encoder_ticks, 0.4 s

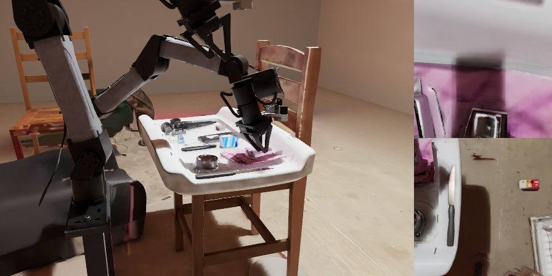R joints -12 76 100 -85 -5 -11, 272 -268 323, 48 0 -88, 0 -100 0, 92. L joints -36 145 132 -58 -8 -44, 471 -81 48, 33 -6 -94, 14 -98 11, 25. Camera 56 -914 345, 27 92 -28, 96 -29 -1
1910,2911,3182,1083,1986,1928,92,1638,3698,3545,1384,1956,1545,25

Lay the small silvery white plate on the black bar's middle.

1910,2911,3182,1083,1986,1928,92,1639,3696,3711,1234,1950,1544,22
